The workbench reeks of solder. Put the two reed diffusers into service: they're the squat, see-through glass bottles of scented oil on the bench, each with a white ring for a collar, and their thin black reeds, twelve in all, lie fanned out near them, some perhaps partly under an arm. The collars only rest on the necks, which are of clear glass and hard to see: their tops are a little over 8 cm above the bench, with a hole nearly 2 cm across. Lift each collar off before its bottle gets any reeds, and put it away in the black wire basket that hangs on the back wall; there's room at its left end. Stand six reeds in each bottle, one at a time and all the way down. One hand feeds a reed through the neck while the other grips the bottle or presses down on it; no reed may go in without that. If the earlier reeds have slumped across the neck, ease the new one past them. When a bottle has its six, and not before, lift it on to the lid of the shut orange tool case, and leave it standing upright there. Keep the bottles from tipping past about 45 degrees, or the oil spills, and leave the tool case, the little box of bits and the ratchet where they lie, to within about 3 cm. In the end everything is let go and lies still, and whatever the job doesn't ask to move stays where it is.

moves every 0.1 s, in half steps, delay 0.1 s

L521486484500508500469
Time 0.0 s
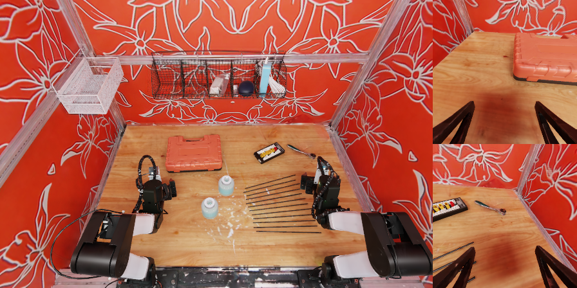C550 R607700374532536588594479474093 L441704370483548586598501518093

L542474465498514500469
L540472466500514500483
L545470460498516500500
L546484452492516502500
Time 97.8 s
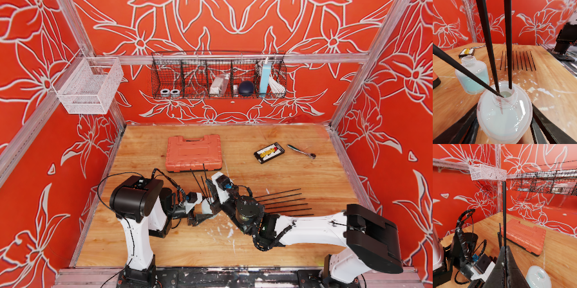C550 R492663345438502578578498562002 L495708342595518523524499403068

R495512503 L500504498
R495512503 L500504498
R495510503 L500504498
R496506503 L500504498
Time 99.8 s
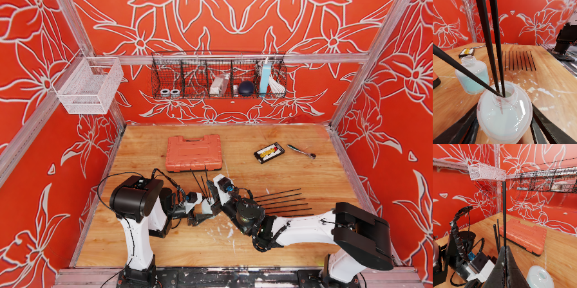C550 R493667346438500578578499562002 L495708342595518523524499403068

R498514500 L500504498
R498516500 L500504498
R498516500 L500504498
R498516498 L500504498
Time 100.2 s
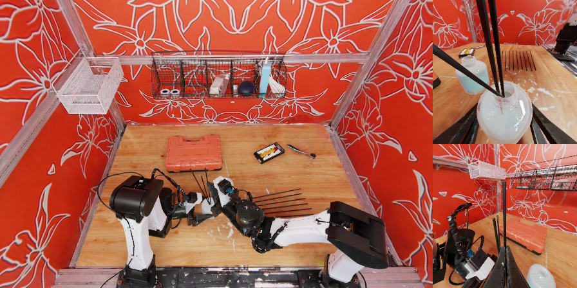C550 R493670346438499578578499562002 L495708342595518523524499403068

R498516498 L500504498
R498516498 L500504498
R500516500 L500504498
R500510500 L500504498
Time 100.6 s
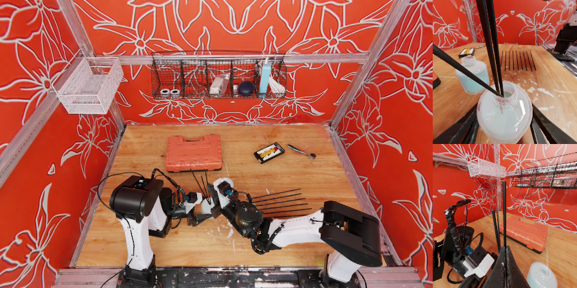C550 R492673346438499578578499562002 L495708342595518523524499403068

R500510500 L500504498
R498512498 L500504498
R498516498 L500504498
R500520498 L500504498
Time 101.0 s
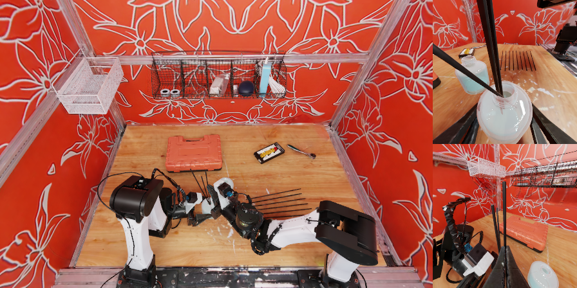C550 R492675346438499578579499562002 L495708342595518523524499403068

R500518500 L500504498
R500516498 L500504498
R498510500 L500504498
R500510498 L500504498
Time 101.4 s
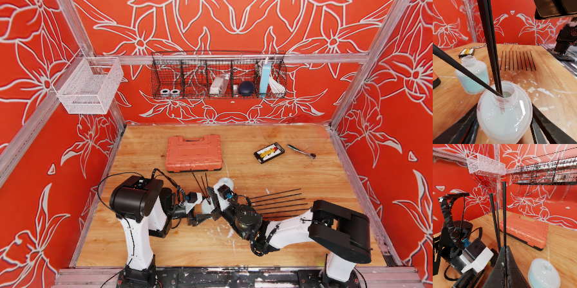C550 R492678346438499579579499562002 L495708342595518523524499403068

R500512498 L500504498
R500516498 L500504498
R498514498 L500504498
R498506498 L500504498
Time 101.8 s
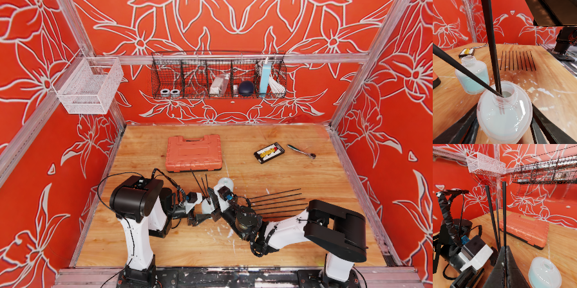C550 R493680346438499579579499562002 L495708342595518523524499403068

L500504498
L500504498
L500504498
L500504498
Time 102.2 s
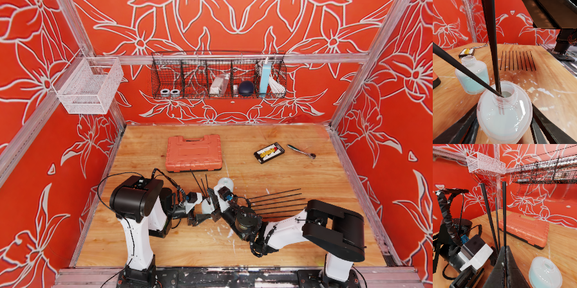C550 R493680346438499579579499562002 L495708342595518523524499403068

L500504498
L500504498
R500502498500500500515 L500504498
R500502498500500500515 L500504498
R500502498500500500511 L500504498
L500504498
L500504498
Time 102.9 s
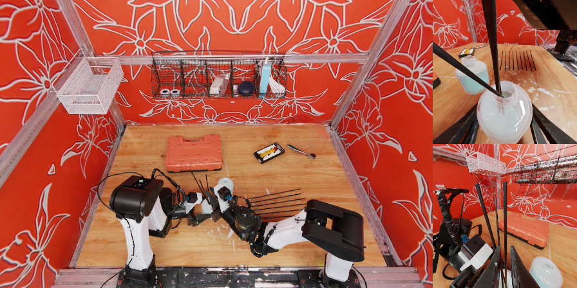C550 R492680346438499578578499562016 L495708342595518523524499403068

L500504498
R520500480499498496500 L500504498
R542498457499498494500 L500504498
R542492457 L500504498
R550480476496494489500 L500504498
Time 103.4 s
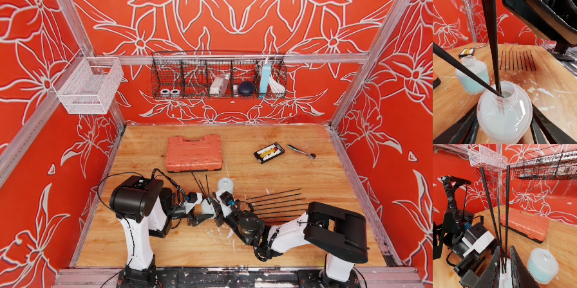C550 R497684340436503577576497564016 L495708342595518523524499403068

R560490496493488477500 L500504498
R567512507488482462500 L500504498
R561530519485478454500 L500504498
R548550517481472447500 L500504498
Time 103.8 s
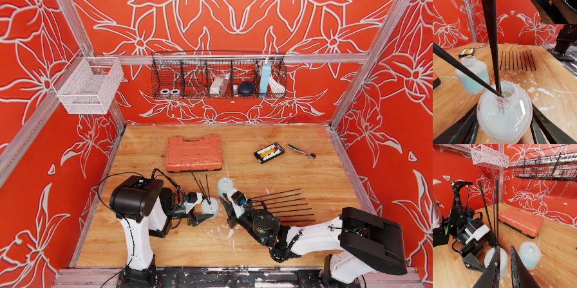C550 R505680341434509574574493567016 L495708342595518523524499403068

R545566511478468441500 L500504498
R544564508476466442500 L500504498
R542550506477464445500 L500504498
R542538504480464449500 L500504498
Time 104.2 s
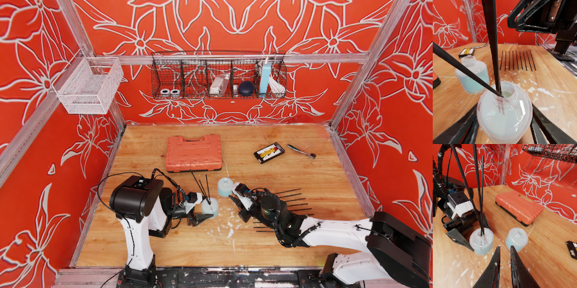C550 R515688346432533566564482575016 L495708342595518523524499403068

R543536502480462449500 L500504498
R547536501480462449500 L500504498
R551534500478462449500 L500504498
R553538500478464449500 L500504498
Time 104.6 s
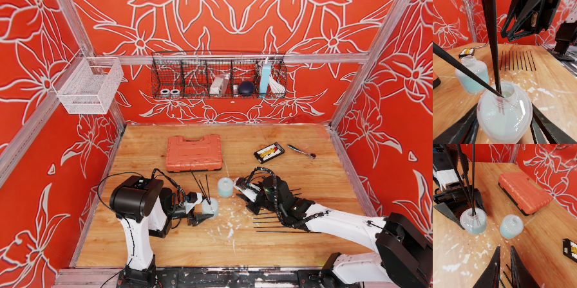C550 R523692351435556552546475585016 L495708342595518523524499403068

R555548497475464448500 L500504498
R558550495475464448500 L500504498
R560544494474464450500 L500504498
R562538496476466450500 L500504498
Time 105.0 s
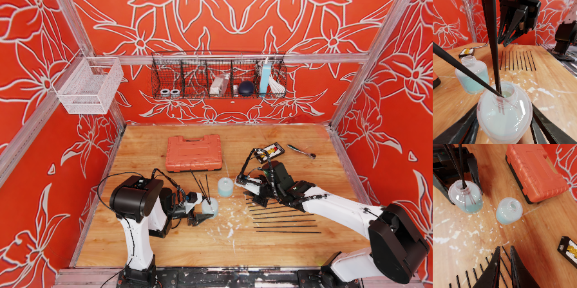C550 R531699355446575538528474592016 L495708342595518523524499403068

R564536495474466450500 L500504498
R566536493474466450500 L500504498
R570536494474468450500 L500504498
R574534493475468448500 L500504498
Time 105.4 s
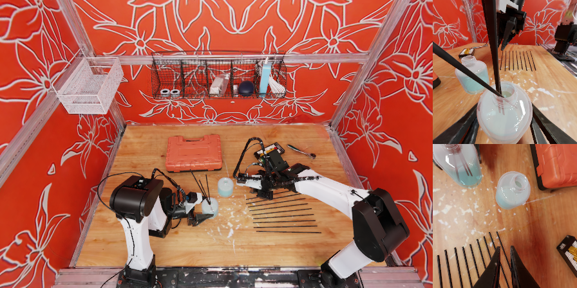C550 R537703358458587525511478597016 L495708342595518523524499403068

R578532495475470448500 L500504498
R581532496475470446500 L500504498
R579530497475474448500 L500504498
R567520489478480460500 L500504498
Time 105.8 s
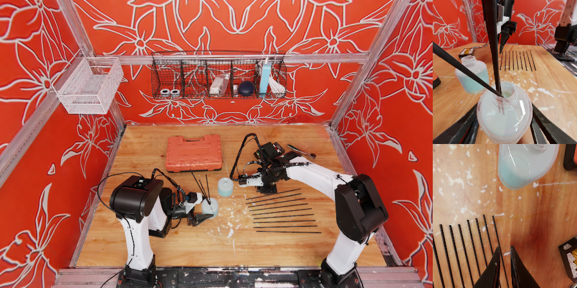C550 R546709363479597513492485599016 L495708342595518523524499403068

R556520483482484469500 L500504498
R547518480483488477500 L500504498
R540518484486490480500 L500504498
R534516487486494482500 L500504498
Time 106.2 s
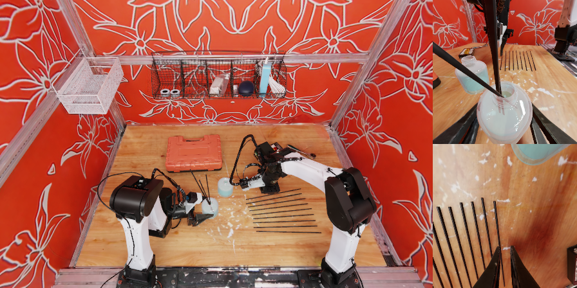C550 R550713363489599508484490598016 L495708342595518523524499403068

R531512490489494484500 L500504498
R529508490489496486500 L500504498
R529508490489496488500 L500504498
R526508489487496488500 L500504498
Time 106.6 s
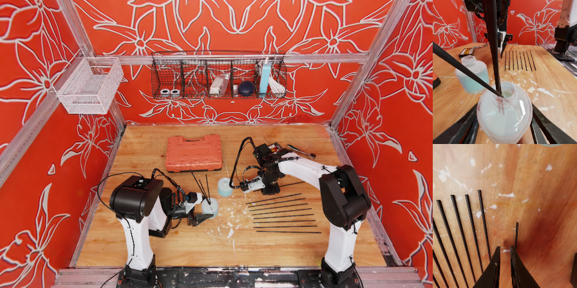C550 R553717363495600506481493598016 L495708342595518523524499403068

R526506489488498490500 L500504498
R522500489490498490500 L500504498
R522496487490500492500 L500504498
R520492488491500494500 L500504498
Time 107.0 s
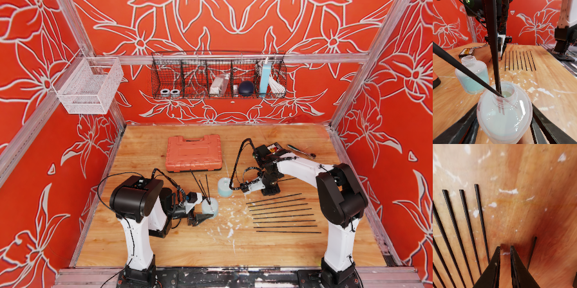C550 R553718364497600505479494598016 L495708342595518523524499403068

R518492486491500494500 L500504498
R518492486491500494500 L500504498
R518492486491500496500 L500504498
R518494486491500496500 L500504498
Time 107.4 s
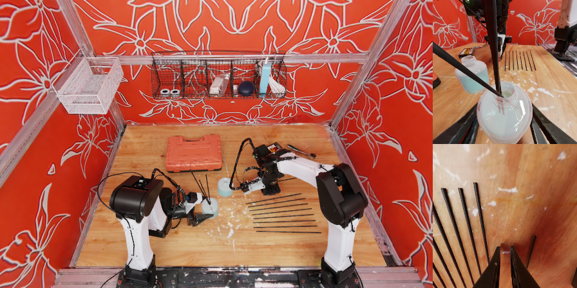C550 R554718364497600505479494598016 L495708342595518523524499403068

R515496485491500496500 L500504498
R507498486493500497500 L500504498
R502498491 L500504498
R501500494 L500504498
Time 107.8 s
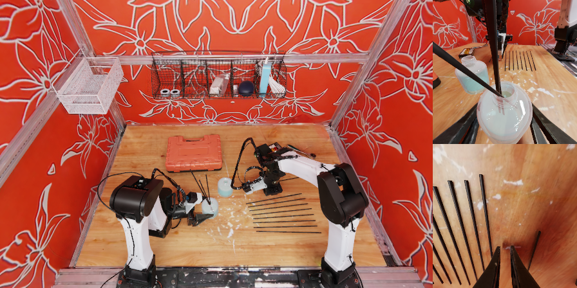C550 R556717363499600502479498598016 L495708342595518523524499403068

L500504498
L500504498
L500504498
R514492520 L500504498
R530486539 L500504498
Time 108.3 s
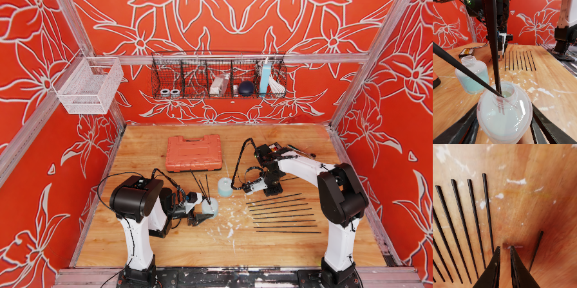C550 R556717362499600501479499598016 L495708342595518523524499403068

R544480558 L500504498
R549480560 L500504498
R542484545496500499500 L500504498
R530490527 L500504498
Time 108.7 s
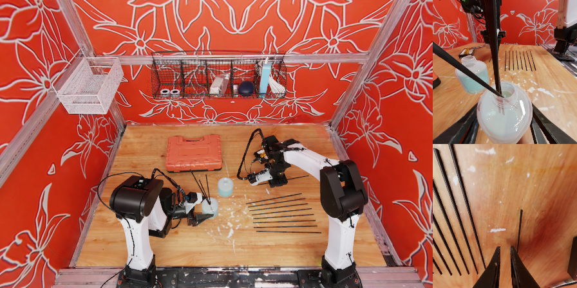C550 R563713373499600503482497598016 L495708342595518523524499403068

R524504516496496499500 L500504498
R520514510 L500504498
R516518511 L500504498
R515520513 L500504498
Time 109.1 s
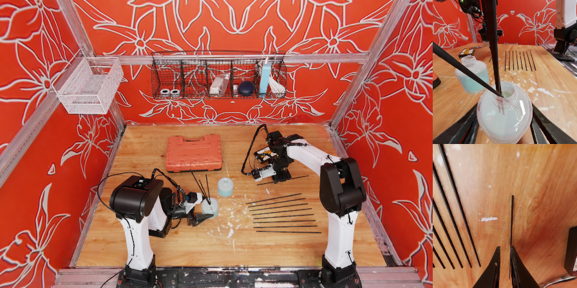C550 R567714375499600501481499598016 L495708342595518523524499403068

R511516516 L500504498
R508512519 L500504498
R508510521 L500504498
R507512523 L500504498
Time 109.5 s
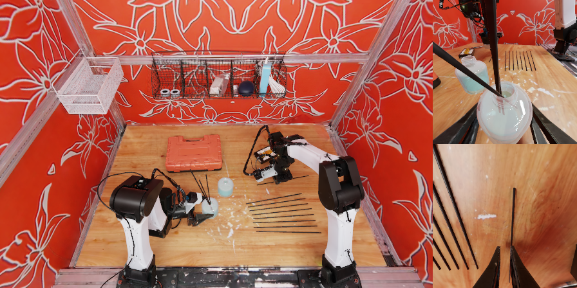C550 R568716376500600500480500598016 L495708342595518523524499403068

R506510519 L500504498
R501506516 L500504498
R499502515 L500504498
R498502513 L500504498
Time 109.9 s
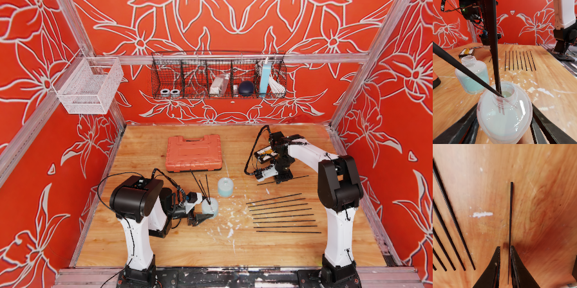C550 R569717377500600499480501598016 L495708342595518523524499403068

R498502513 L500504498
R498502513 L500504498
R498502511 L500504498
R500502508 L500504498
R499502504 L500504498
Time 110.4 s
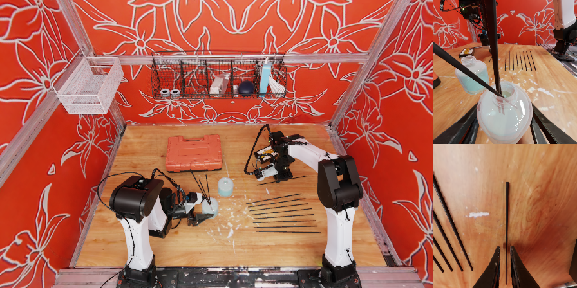C550 R569717379499600501480499598016 L495708342595518523524499403068

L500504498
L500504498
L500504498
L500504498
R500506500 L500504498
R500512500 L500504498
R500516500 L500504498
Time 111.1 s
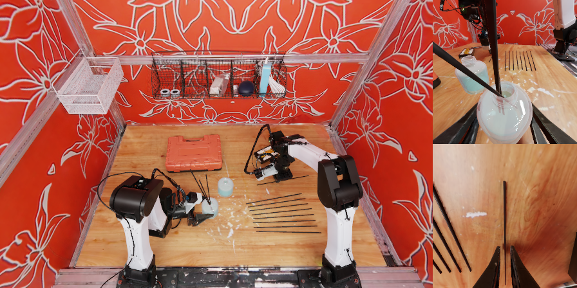C550 R569718379499600501480498598016 L495708342595518523524499403068

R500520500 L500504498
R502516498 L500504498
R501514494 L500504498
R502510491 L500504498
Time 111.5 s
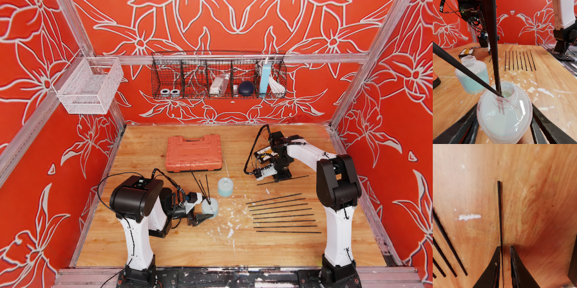C550 R569719380499600503480497598016 L495708342595518523524499403068

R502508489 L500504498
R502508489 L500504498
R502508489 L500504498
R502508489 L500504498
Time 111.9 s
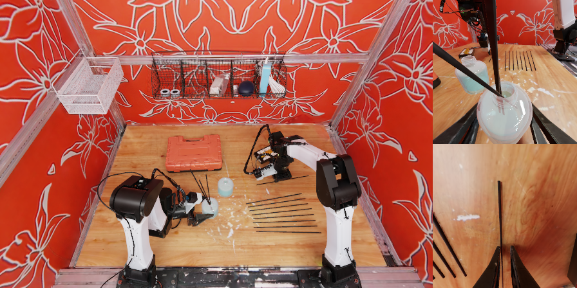C550 R569719380499600503480497598016 L495708342595518523524499403068

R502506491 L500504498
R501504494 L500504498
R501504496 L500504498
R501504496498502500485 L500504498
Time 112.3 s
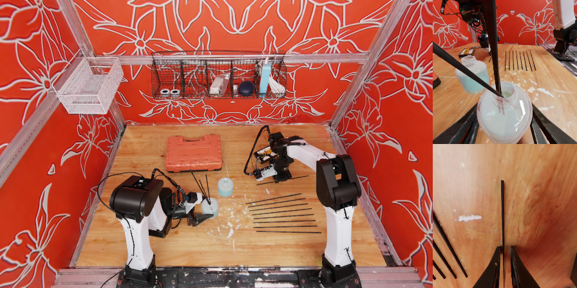C550 R569720380499600502480498598016 L495708342595518523524499403068

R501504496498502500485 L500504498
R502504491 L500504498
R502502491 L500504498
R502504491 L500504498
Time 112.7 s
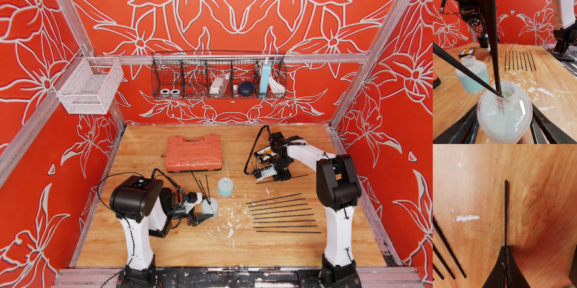C550 R569720380499600503480497598003 L495708342595518523524499403068

R502502491 L500504498
R502502491
R502504491 L500504498
R502482491497500495499 L500504498
R502464491498500490499 L500504498
R502424491496500493499 L500504498
R504386497499502496499
R480372500507510513499 L500504498
R460374492509518527499 L500504498
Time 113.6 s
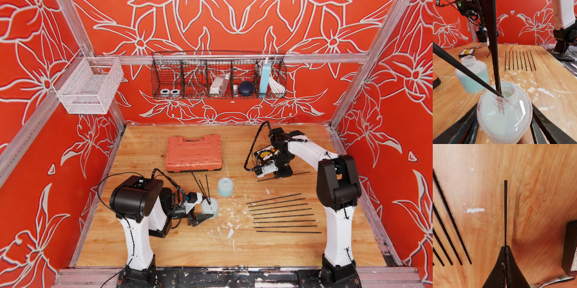C550 R569711382499600502480498598003 L495708342595518523524499403068

R442376485514524538499 L500504498
R433372491517526546499 L500504498
R430370496520528549499 L500504498
R427372494521530553499 L500504498
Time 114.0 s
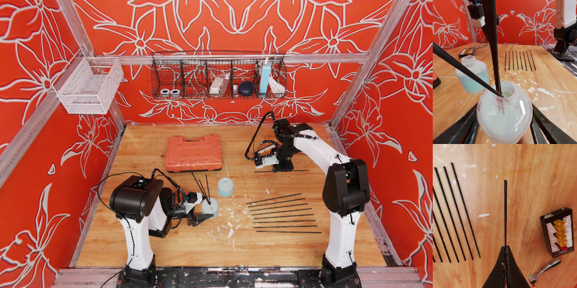C550 R563699380485599506490492599003 L495708342595518523524499403068

R425374494523530555499 L500504498
R423378491523530555499
R422384487523530555499 L500504498
R420388487523530557499 L500504498
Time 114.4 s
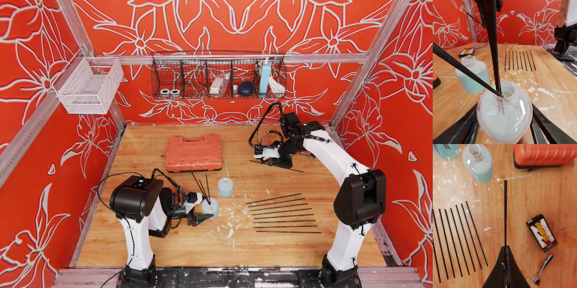C550 R554684377463591519509484598003 L495708342595518523524499403068

R419390483526530558499 L500504498
R418388486528530558499 L500504498
R415388482528530560499 L500504498
R411386481531530561499 L500504498
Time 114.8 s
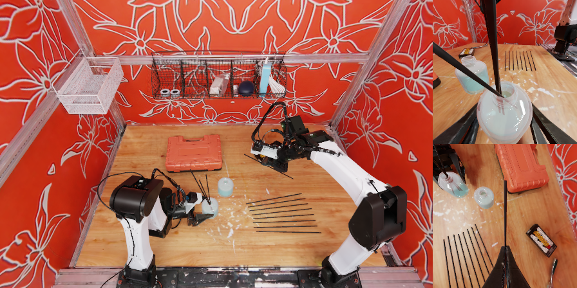C550 R544675371448579531527480594003 L495708342595518523524499403068

R412394477530530559499 L500504498
R412396477530530559499 L500504498
R431404491526526550499 L500504498
R435408492528528547499 L500504498
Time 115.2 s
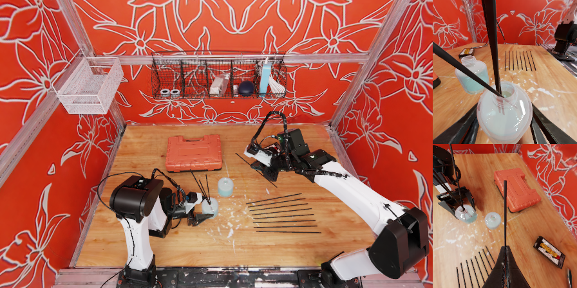C550 R532670363437566540538481590003 L495708342595518523524499403068

R435410489528532547499 L500504498
R439416481527528544499
R439408480528530547499 L500504498
R440402483531534553499 L500504498
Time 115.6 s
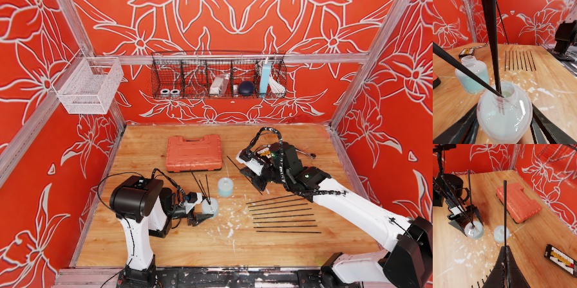C550 R522668357432555549548483586003 L495708342595518523524499403068

R448408484529532551499 L500504498
R447406478529532553499 L500504498
R449402478530536557499 L500504498
R455400478527534556499 L500504498
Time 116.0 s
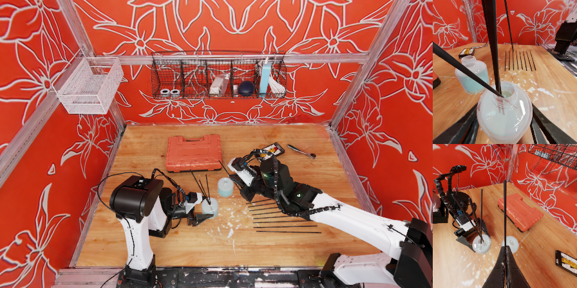C550 R510667349430541559558484580003 L495708342595518523524499403068

R454400472526534560499 L500504498
R461402479526536560499 L500504498
R460414475524536558499 L500504498
R478426490516528548499 L500504498
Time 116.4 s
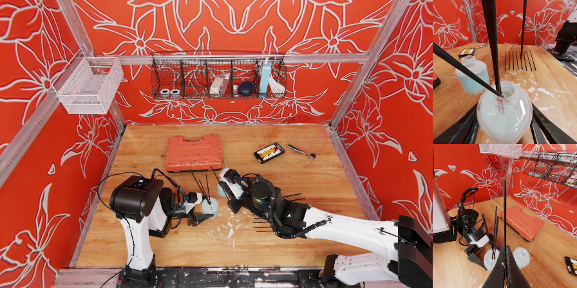C550 R502664342430526567566486574003 L495708342595518523524499403068

R486432513513526544499 L500504498
R489436525512524540499 L500504498
R482448524509520537499 L500504498
R481452518509516533499 L500504498
